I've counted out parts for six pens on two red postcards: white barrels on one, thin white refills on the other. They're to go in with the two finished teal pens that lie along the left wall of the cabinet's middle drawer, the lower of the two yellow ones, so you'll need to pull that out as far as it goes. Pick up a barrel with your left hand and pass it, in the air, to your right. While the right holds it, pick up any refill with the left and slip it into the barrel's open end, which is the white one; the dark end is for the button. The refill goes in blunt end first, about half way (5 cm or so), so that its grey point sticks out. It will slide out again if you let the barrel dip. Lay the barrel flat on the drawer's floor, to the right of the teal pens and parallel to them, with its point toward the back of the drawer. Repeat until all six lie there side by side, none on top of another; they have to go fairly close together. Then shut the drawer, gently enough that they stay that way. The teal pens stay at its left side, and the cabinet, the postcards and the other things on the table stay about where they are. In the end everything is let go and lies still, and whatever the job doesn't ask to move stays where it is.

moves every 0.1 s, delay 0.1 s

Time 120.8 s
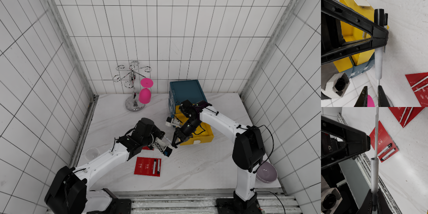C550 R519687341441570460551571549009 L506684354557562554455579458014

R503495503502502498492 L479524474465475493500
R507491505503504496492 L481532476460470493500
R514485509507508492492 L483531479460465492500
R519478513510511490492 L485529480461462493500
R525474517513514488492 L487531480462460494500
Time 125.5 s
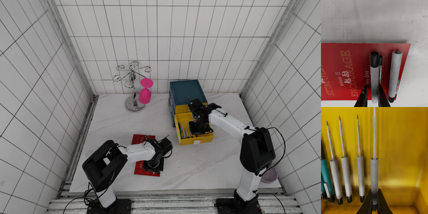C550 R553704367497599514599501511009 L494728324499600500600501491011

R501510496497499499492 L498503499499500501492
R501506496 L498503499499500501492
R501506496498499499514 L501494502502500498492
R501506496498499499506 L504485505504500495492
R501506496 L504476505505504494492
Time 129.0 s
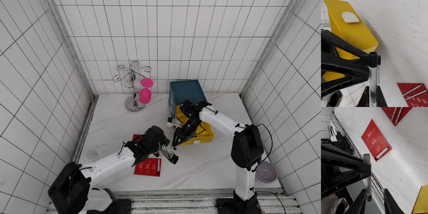C550 R521691343444573461554568549030 L513691348554566552451575455009

R492487493499499505500 L502490501502500497492
R493488493499499505500 L502491501
R494488493499499504500 L502493500
R495489494500499503500 L501496500
R496490496
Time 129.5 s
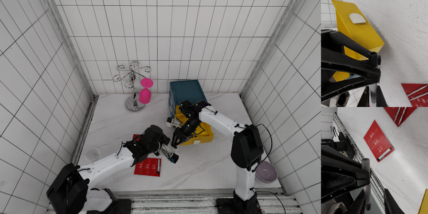C550 R519690342443572460553570549030 L514688349556563553453578458009

R498491497 L500502499
R499492499 L500504499
R500495500 L499503500
R500498500 L499503500
L499503500
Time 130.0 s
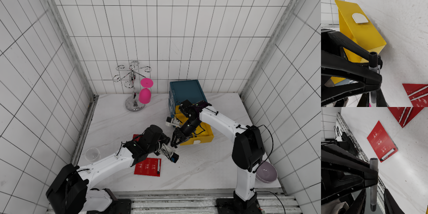C550 R519688341441570460551571549030 L514688349557562554454578458009

L499503500
L498503500
L499503500
L499502500
hold
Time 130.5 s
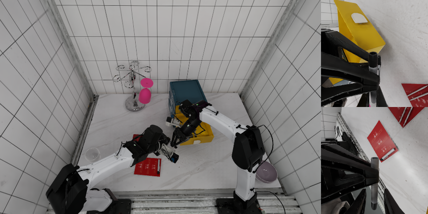C550 R519687341441570460551571549030 L514688349556563553454578457009

L499501501
hold
hold
hold
R500501500500500500470
R500501500500500500470
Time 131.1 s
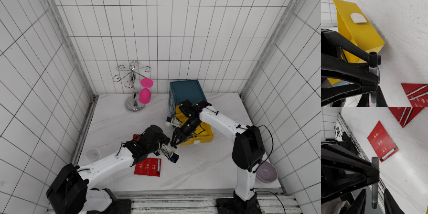C550 R519687341441570460551571549021 L514688349556564553454577457009

R500501500500500500488
R500500500500500500492
R500500500500500500492
R500500500500500501492
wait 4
L500500500500500500514
L500500500500501500512
L500501500500501500510
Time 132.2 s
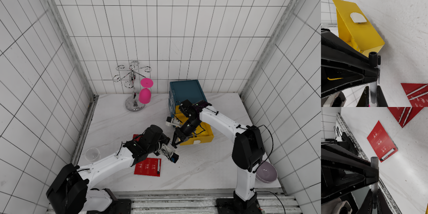C550 R519687341441570460551571549009 L513688349556564553454577457015

hold
hold
hold
L495494494499500500500
L488488488
L477490486489492496500
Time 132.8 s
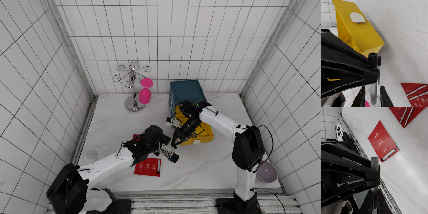C550 R518687341441570459550571549009 L513689349556564553453577457020

L469492487481484491500
L466505492472475488500
L468515494466471487500
L472520495464468487489
L475520496464466487489
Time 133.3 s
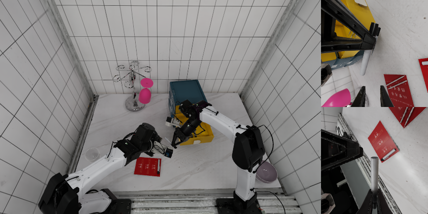C550 R518687341441570460550571549009 L503688347551570551470569435020

L478522498464464488494
L478523499464463488500
L479523501466461489500
L480522502467460490500
L482521503469458491500
